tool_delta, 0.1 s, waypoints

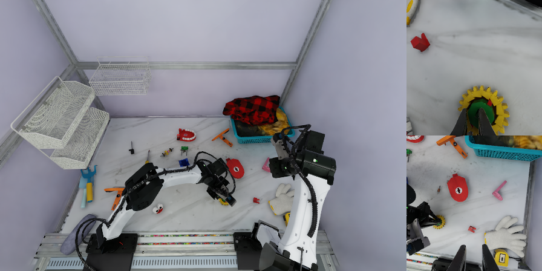R 271 592 322, -9 87 49, 98 0 18, 18. L 114 851 295, 53 81 -24, -72 28 -64, 13. Camera 883, 0 79 62, 100 -1 0

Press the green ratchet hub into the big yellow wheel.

R500499500501500500499 L505498493500500501529
